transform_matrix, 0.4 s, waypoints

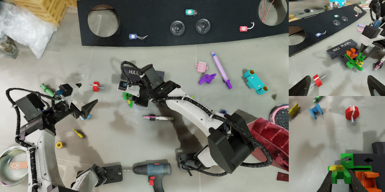R 321 42 121, 19 63 -75, 96 -29 0, 27. L 324 209 224, 58 -74 -34, -79 -62 0, 94. Camera 87 17 829, 30 -5 -95, -15 -99 0
right matrix: 0.221 0.956 0.194 0.321 0.717 -0.294 0.632 0.042 0.661 0.000 -0.750 0.121; gripper: 0.027
left matrix: 0.209 -0.788 0.580 0.324 -0.269 -0.616 -0.740 0.209 0.940 -0.001 -0.341 0.224; gripper: 0.094

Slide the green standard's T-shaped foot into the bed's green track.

right matrix: 0.228 0.955 0.192 0.320 0.719 -0.298 0.628 0.040 0.657 -0.005 -0.754 0.119; gripper: 0.000
left matrix: 0.212 -0.787 0.580 0.324 -0.269 -0.617 -0.739 0.209 0.940 0.001 -0.342 0.224
